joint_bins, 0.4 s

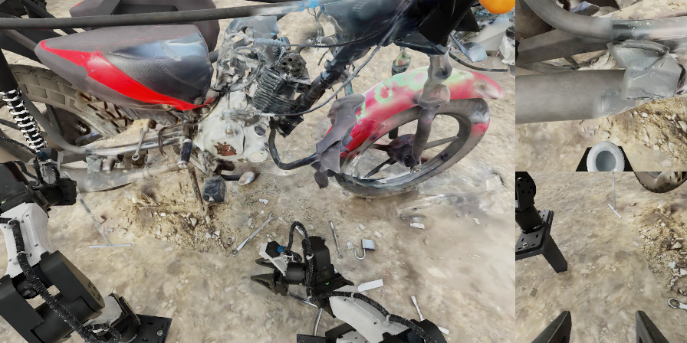R joints 27 64 13 16 -51 -19, 167 -51 286, 11 92 -37, 97 -18 -16, 47. L joints 49 75 62 -30 28 27, 302 503 416, 79 17 -59, 18 -98 -5, 15. Camera -111 -57 1040, 64 4 -76, 10 -99 3

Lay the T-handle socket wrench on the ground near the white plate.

147 153 127 177 140 140 129 129 128 128 128 130 128 0
